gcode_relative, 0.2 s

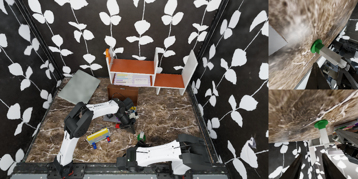R 125 -147 104, 71 -29 -64, 51 84 18, 50. L 211 -72 48, -49 -54 -69, -22 -68 70, 0. Camera -131 -64 882, 65 -1 -76, 0 -100 2

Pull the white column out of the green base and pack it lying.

T1 G91 G1 X1.2 Y7.2 Z-1.5 A-2.3 B-0.7 C2.5 S50.1
